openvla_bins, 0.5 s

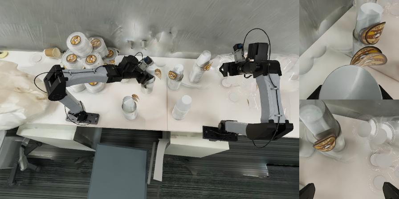R 424 -167 853, -13 -18 97, 98 -17 10, 92. L -2 -156 932, 74 -13 67, 47 81 -36, 67. Camera 984, 2 -42 -91

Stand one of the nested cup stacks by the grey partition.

74 124 139 159 106 102 255 145 84 132 129 123 115 111
